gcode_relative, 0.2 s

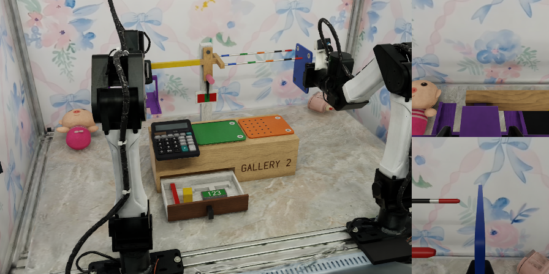R 503 -296 257, 100 1 4, 1 -100 1, 5. L 509 263 274, 93 1 -38, 1 -100 0, 45. Camera -658 297 701, 85 -19 -49, -21 -98 0

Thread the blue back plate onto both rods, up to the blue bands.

T1 G91 G1 X0.0 Y0.0 Z0.0 A0.0 B0.0 C0.0 S0.0
T2 G91 G1 X0.0 Y0.0 Z0.0 A0.1 B0.2 C0.0 S46.2
